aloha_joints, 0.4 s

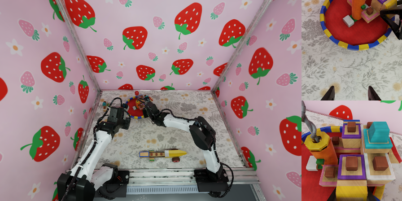R joints 48 123 88 2 23 13, 439 99 139, 80 33 -50, 39 -92 1, 31. L joints -12 63 52 -39 1 2, 297 233 193, 62 -17 -77, -26 -96 0, 43. Camera -114 86 904, 63 -2 -78, -2 -100 2
[-0.212, 1.098, 0.907, -0.688, 0.022, 0.036, 0.47, 0.845, 2.142, 1.542, 0.030, 0.397, 0.225, 0.33]

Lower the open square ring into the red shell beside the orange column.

[-0.212, 1.098, 0.907, -0.688, 0.022, 0.036, 0.47, 0.869, 2.162, 1.567, 0.029, 0.416, 0.236, 0.00]
